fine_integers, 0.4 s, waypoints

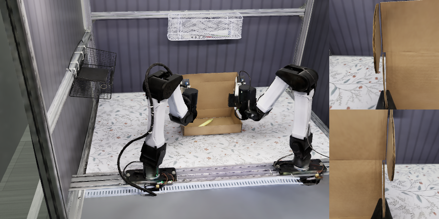R 386 -126 159, 100 -5 -8, -5 -100 1, 1. L 382 136 159, 100 7 -6, 7 -100 0, 1. Camera -997 331 889, 86 -7 -50, -8 -100 0
38566,-12584,15874,22795,-488,21062,135,38178,13623,15908,-22518,-798,-21188,145

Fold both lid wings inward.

37442,-12834,16348,21870,-449,21996,0,37355,13487,16245,-21722,-563,-22074,0
